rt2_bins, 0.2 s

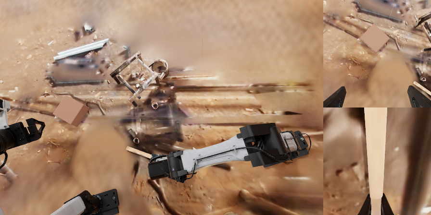R 38 13 16, 0 2 -100, 81 -59 -1, 15. L 281 439 310, 49 -2 -87, -3 -100 0, 94. Camera 3 -18 855, 35 3 -94, -28 -95 -14

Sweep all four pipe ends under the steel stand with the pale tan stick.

0 136 121 128 127 128 120 254 128 128 128 128 128 128 0
